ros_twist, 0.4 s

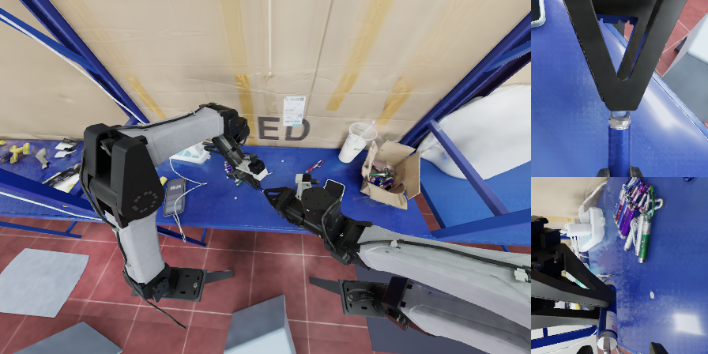R 255 12 117, 58 72 -38, -13 -37 -92, 34. L 289 61 114, -45 -54 -71, -78 62 2, 12. Camera 56 1 550, 52 6 -85, 6 -100 -3

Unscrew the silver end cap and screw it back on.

right_twist: {linear: {x: -0.001, y: 0.000, z: -0.001}, angular: {x: 0.00, y: 0.01, z: 0.01}}
right_gripper: {position: 0.034}
left_twist: {linear: {x: 0.000, y: 0.000, z: 0.000}, angular: {x: 0.00, y: 0.00, z: 0.00}}
left_gripper: {position: 0.000}
